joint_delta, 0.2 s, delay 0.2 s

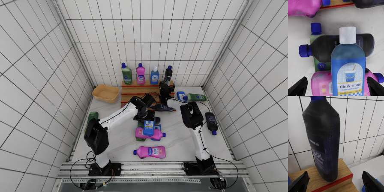R joints 24 138 99 33 47 4, 629 -163 178, 91 -40 -7, -40 -92 -1, 84. L joints -43 101 89 -62 -2 -36, 289 45 159, 23 -14 -96, -13 -98 11, 92. Camera -120 54 889, 64 0 -76, 0 -100 -1

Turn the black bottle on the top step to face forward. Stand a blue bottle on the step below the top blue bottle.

R512557586497536473499 L482541566432522480500
